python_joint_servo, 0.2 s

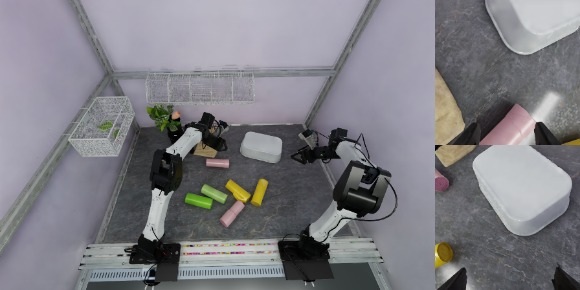R joints -25 104 80 -50 -45 -51, 400 -354 152, 46 58 -67, 61 -76 -23, 71. L joints -23 133 119 -48 28 11, 480 15 116, 19 -58 -79, -69 -65 31, 49. Camera -118 53 870, 63 -1 -78, -2 -100 0
right.servo_j([-0.429, 1.821, 1.391, -0.869, -0.791, -0.891])
right.gripper.move(0.071)
left.servo_j([-0.407, 2.324, 2.075, -0.845, 0.486, 0.200])
left.gripper.move(0.049)

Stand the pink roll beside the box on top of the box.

right.servo_j([-0.538, 1.924, 1.663, -1.237, -0.869, -1.386])
right.gripper.move(0.072)
left.servo_j([-0.394, 2.255, 2.104, -0.963, 0.433, -0.311])
left.gripper.move(0.055)
